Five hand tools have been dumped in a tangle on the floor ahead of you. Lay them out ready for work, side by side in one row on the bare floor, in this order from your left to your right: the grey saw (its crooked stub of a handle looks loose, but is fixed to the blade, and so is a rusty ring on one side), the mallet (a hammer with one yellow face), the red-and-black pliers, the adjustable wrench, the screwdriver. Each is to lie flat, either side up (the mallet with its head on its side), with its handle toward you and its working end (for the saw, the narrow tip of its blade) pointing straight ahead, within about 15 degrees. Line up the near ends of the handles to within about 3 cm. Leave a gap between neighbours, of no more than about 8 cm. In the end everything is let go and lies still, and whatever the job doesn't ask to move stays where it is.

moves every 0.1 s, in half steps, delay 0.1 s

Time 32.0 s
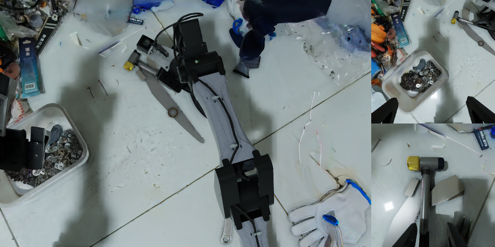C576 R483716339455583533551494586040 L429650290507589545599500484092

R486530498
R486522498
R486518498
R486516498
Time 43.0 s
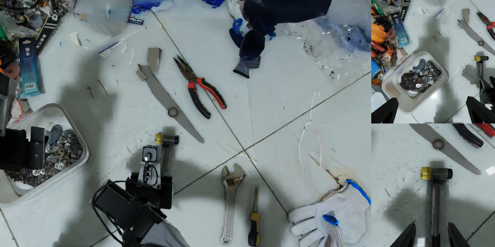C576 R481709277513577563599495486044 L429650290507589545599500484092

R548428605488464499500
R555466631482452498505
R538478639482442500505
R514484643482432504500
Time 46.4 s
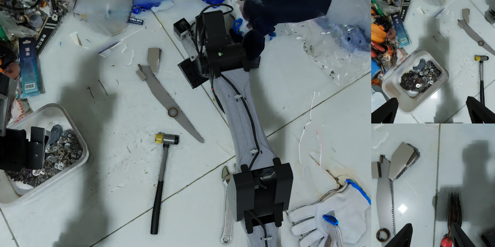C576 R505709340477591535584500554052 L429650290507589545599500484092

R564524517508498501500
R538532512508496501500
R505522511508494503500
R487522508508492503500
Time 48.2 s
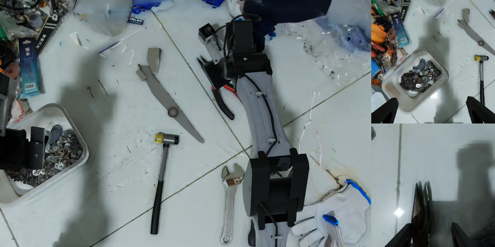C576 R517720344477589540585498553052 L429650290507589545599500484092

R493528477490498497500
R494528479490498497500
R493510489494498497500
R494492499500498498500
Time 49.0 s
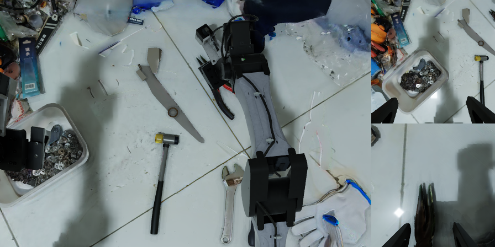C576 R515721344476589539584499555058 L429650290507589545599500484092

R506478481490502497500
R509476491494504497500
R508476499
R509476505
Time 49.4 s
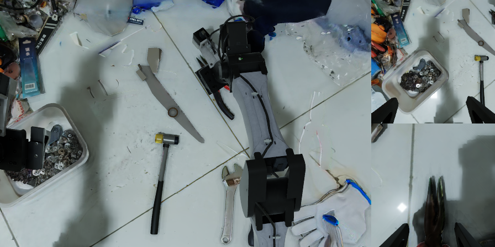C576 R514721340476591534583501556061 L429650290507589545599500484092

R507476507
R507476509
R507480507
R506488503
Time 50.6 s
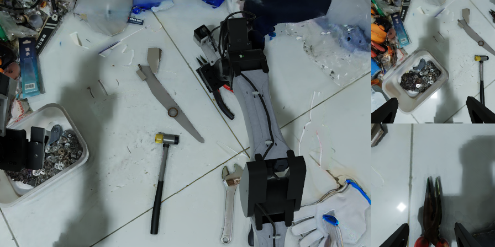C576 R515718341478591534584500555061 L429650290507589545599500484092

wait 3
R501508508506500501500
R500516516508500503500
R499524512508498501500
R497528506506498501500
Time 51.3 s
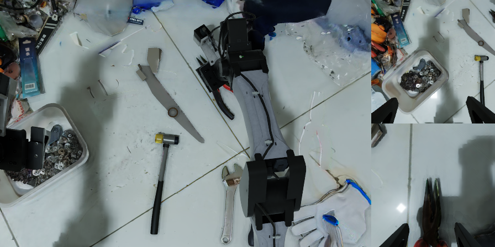C576 R515719341477591535584500554061 L429650290507589545599500484092

R496532498502498502500
R497530494498498500500
R498518498
R498514500
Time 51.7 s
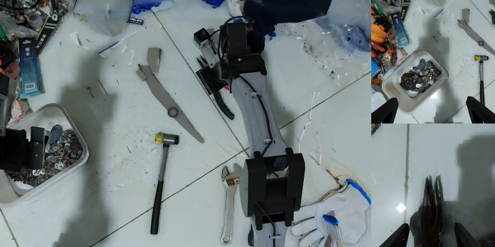C576 R515722341478591535584500554061 L429650290507589545599500484092

R498514500
R498514500
R498514502
R498516500
R498514498
R500512498
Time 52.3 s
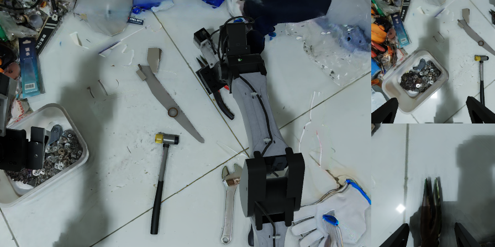C576 R515723341477591535584500554061 L429650290507589545599500484092

R500508500
hold
hold
hold
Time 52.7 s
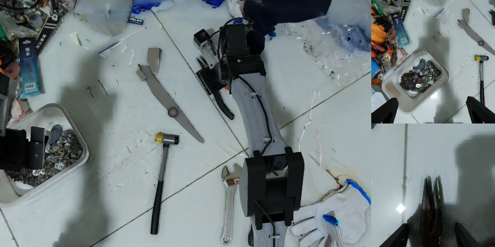C576 R515724341477591535584500554061 L429650290507589545599500484092

R498502498
R498502498500498502460
R498502498500498502460
R500502498500500500460
R500502496500500500473
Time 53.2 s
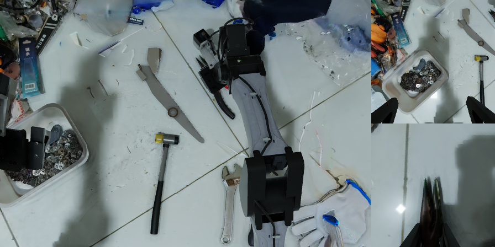C576 R514724341477591535584500555028 L429650290507589545599500484092

R500502496500500500473
R502502498500500500473
R500482502
R499460506504500500490
R499438506
R501418506
R502402502502500500490
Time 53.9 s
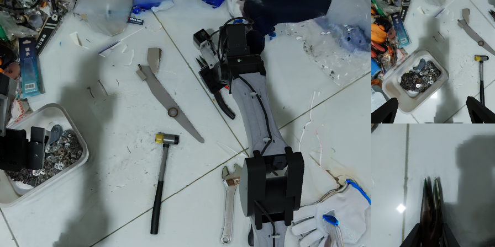C576 R514723341477591535584500555028 L429650290507589545599500484092

R502398496
R501422492
R503444488
R503450492
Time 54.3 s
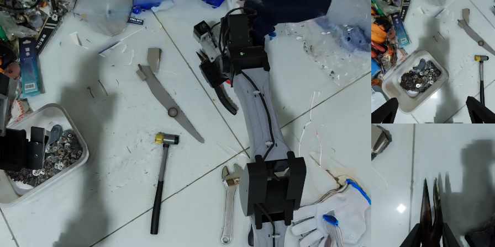C576 R514716342477591535584500555028 L429650290507589545599500484092

R502446500
R500444504
R499444506506500501490
R501450506506500501490
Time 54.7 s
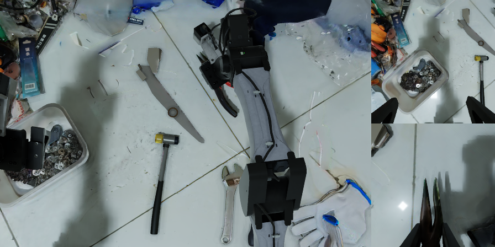C576 R514715340477592533584501555028 L429650290507589545599500484092

R500462504
R500482496
R500486496
R498484500
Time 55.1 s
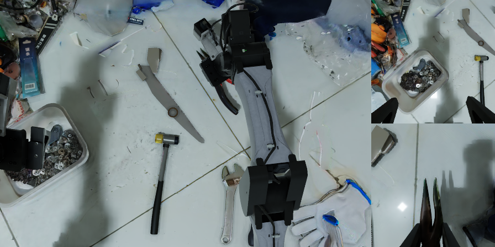C576 R514711341477591533584501555028 L429650290507589545599500484092

R498484502
R498484504
R500484504
R500484504
R498484504
R498486504
R498490502
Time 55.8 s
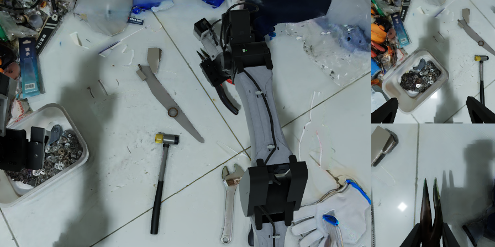C576 R514710341477591534584501555028 L429650290507589545599500484092

R498496502
hold
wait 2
R496486480500506500490
R493470458500512500490
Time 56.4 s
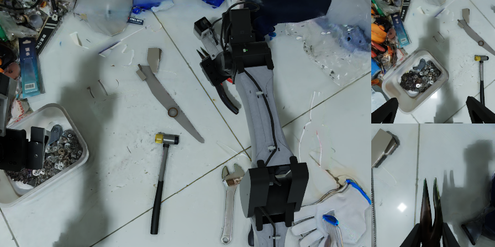C576 R514709341477591534584500555028 L429650290507589545599500484092

R490462415500526500490
R483458389504538500490
R477480372506548497490
R478498374508554497490
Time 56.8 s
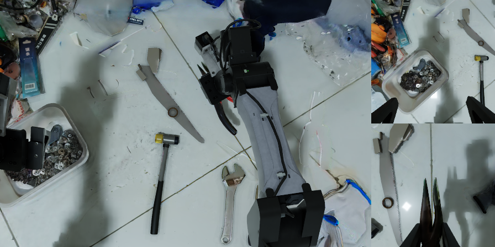C576 R513701324479592534588502547028 L429650290507589545599500484092

R484518377508560497490
R492530376506564497490
R496530376506566495490
R498526373506568495490
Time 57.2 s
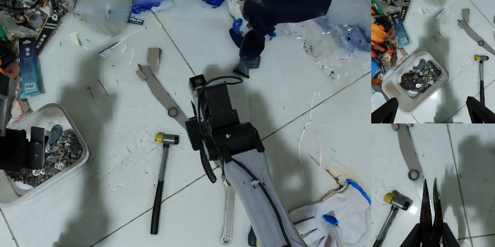C576 R507700298486592538596503528028 L429650290507589545599500484092

R494522378510568497490
R495524382512570499490
R497548418512562503490
R503570453513554505490
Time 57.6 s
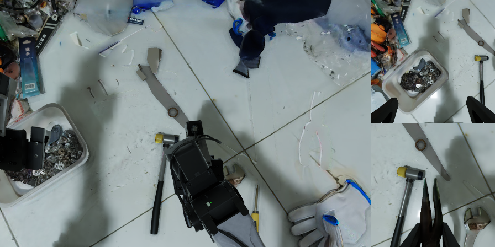C576 R502700276493590543600504506028 L429650290507589545599500484092

R513592490510542499490
R519596508510532497490
R517588512507522493490
R519590506503516490490
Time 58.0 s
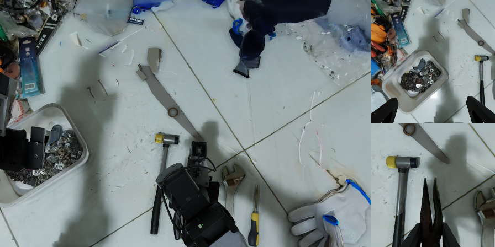C576 R501709271497589545599508491028 L429650290507589545599500484092

R522582501500512486490
R524574497498510486490
R527566493496510484490
R531564486494510483490
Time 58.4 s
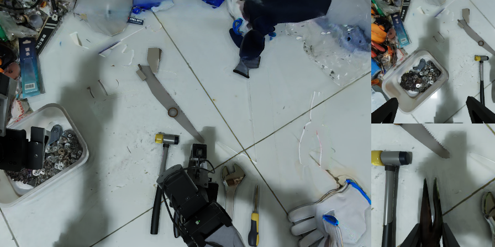C576 R502716271498589545599507489028 L429650290507589545599500484092

R531558486494508483490
R529552487496508482490
R527546491496508484490
R527544491498508484490
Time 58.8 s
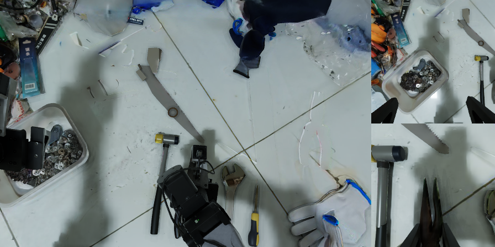C576 R502718271499590544599506489028 L429650290507589545599500484092

R527544491496508484490
R527544491496508484490
R525536491496508486490
R518518496499506490490
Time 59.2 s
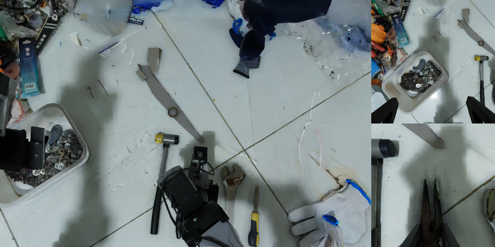C576 R504722270503591542599502487028 L429650290507589545599500484092

R508504501
R506504499
R506504499
R506504499
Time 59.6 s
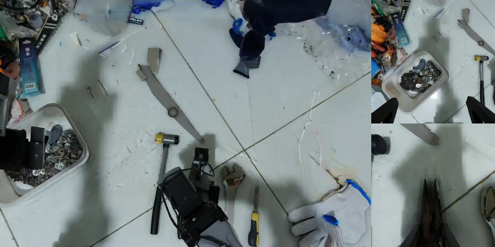C576 R505723269506590542599500486028 L429650290507589545599500484092

R504504500
R504504500
R504504500
R504504500500500500530
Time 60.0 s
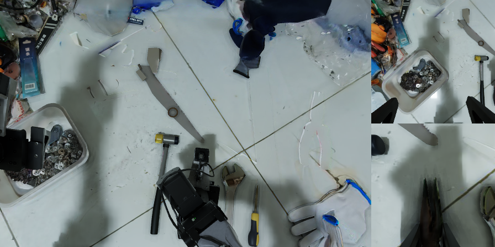C576 R505723270506590543599500485028 L429650290507589545599500484092

R504504500500500500530
R502504498500500500525
R499504492
R501504492
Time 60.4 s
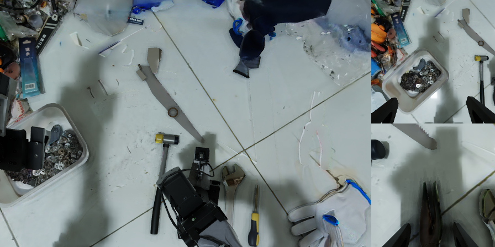C576 R506723271507589544599500485056 L429650290507589545599500484092

R501504492
R499480494 L515514512496518500500
R496454496498498502500 L533526524492538503500
R496424498 L560550546485568506494
R494392503 L583564561481594508494
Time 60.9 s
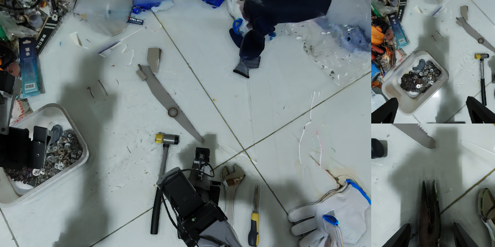C576 R506723270508590543599498485057 L431653292509591541597501477091

R504356504 L595568570481610510493
R524338495500498502500 L598564567483616512500
R565346487 L600562561487620514494
R601362482496498496500 L597564553486620516500
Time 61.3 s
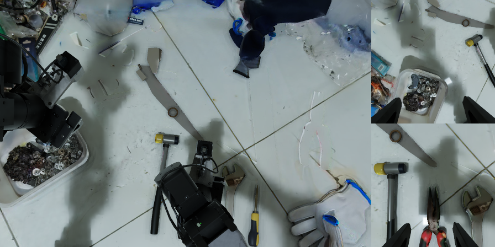C576 R507703272506588547599502483057 L447666303519595523574501433082

R624380474493496495500 L594568546488622519494
R621382470494492497500 L589570542491620523500
R612378475496486498500 L585574539497620527494
R606376478498484500500 L579574539503620530495
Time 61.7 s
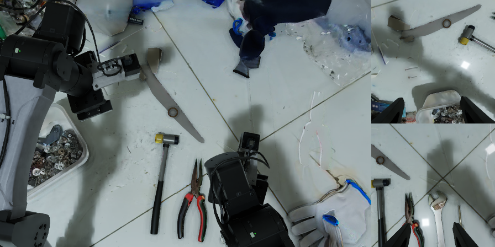C576 R528685273512588546597499476057 L464677313519598509524505403075

R600378477498480502500 L573576542512618533493
R596378475500478502500 L570578546518616534500
R592378475502476502500 L574588562526614535495
R588384478500476502500 L580596585534614534500
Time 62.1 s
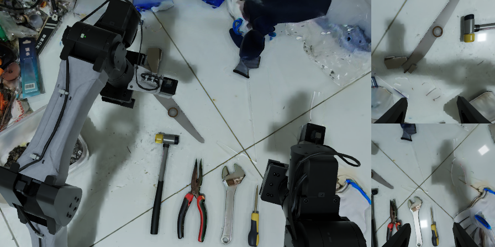C576 R550667272516587547596498472057 L477690317510599507467510406067

R566406482498476504500 L562600571525596529500
R545424485499474506500 L542600548515578526500
R506454485499474506500 L515566524506550519500
R484470486501476506500 L501540512504530514500
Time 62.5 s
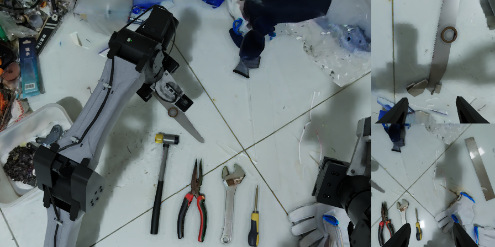C576 R567654272516587547596497472057 L486704325505599516428514432065

R472480487503480506500 L496530502499516510500
R475478493505484506500 L495530494495510511500
R479476496507488505500 L495528493493508509500
R480474498509488505500 L495528491493506509500
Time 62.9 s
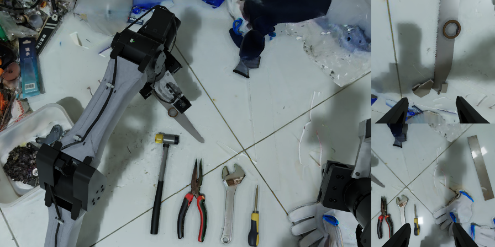C576 R566653270513588545597497477057 L486705327504598519423515438065

R484476500508492503500 L497526490493506507500
R488484499506494503500 L499518492494504505500
R494490497 L499510492
R498492496 L499506492
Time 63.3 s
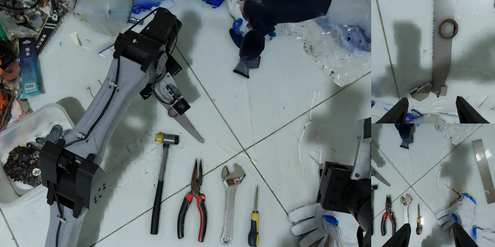C576 R564651271509588548598500482057 L486708327502598517421512440065

R500492496 L499504494
R502492496 L497502494
R504494498 L497502494
R504498498 L497502494
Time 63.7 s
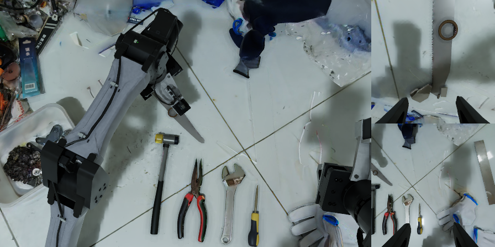C576 R563651270508587549598501483057 L486708327502599517421512440065

L497502494
L497502494
L497502494
L498502496
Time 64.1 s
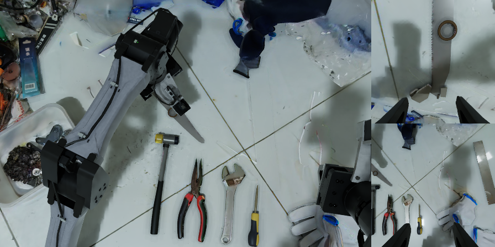C576 R564650270508587549598501482057 L486708326502599517421511440065

hold
hold
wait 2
L496518482489500507500
L492538467477502513500
